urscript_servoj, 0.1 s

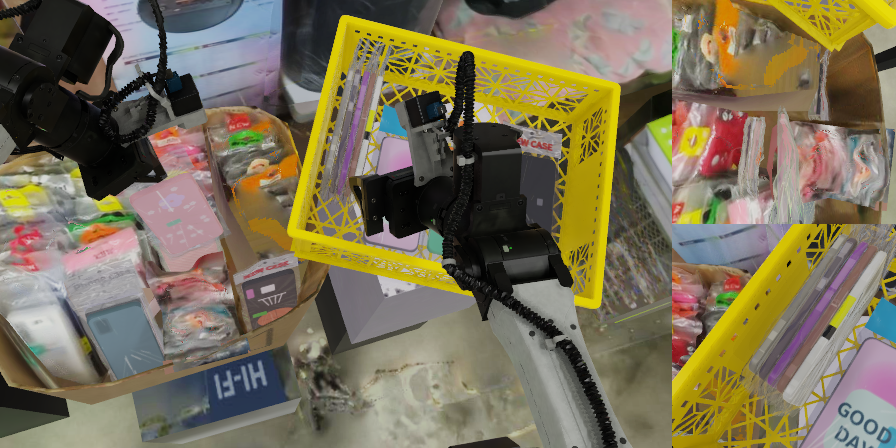R joints 7 74 55 -27 -17 -2, 351 -214 173, 61 38 -69, 35 -92 -18, 94. L joints -26 114 112 -75 27 37, 348 55 184, -2 -49 -87, -91 -34 22, 1. Camera 51 -79 928, 30 -8 -95, -3 -100 8
servoj([0.1296, 1.2959, 0.9599, -0.4772, -0.2996, -0.0390]) # right
rq_move(1) # right
servoj([-0.4587, 1.9952, 1.9520, -1.3086, 0.4634, 0.6495]) # left
rq_move(253) # left

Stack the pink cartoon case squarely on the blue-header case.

servoj([0.2269, 1.1834, 0.8482, -0.3198, -0.3423, -0.0666]) # right
rq_move(0) # right
servoj([-0.4362, 1.9866, 2.0324, -1.4021, 0.5462, 0.4805]) # left
rq_move(255) # left
